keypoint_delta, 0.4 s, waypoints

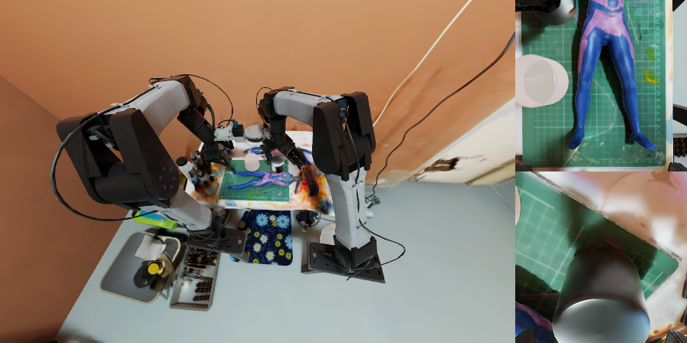R 44 471 420, 1 100 -4, 90 1 44, 77. L -137 380 359, 42 91 -4, -8 0 -100, 80. Camera 548, -7 80 59, 100 9 0

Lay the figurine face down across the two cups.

R542470489437477533463511519 L500500500500501495500500504
